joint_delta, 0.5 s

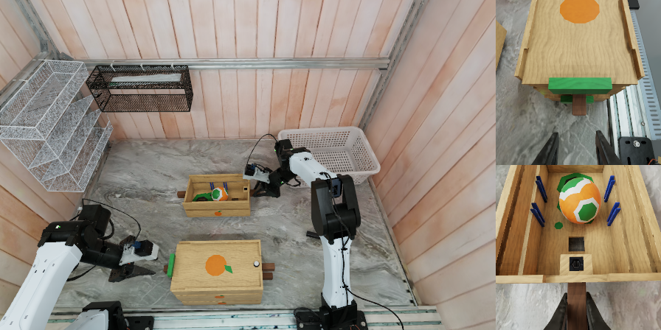R joints 12 125 97 -54 -41 -71, 411 -104 75, -3 67 -74, 100 -4 -8, 16. L joints 2 56 49 -84 45 92, 125 189 166, 0 -71 -71, -100 0 0, 33. Camera -119 -62 882, 63 -1 -77, -2 -100 0

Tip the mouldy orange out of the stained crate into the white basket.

R500467702283480499484 L500500500500500500501
